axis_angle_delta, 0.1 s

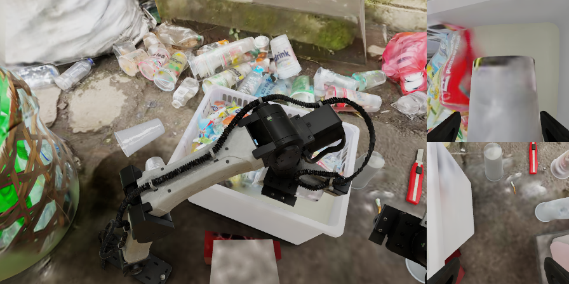R 277 -277 302, 47 -1 -88, 0 -100 1, 94. L 307 -57 263, 23 -27 -94, -97 -3 -23, 89. Camera 20 -15 832, 44 24 -87, 46 -89 -1

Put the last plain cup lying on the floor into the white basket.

right position: 0.0 0.0 0.0
left position: 0.4 0.0 0.9; rotation: -0.54 -0.77 0.35 2.6; gripper: 8.9
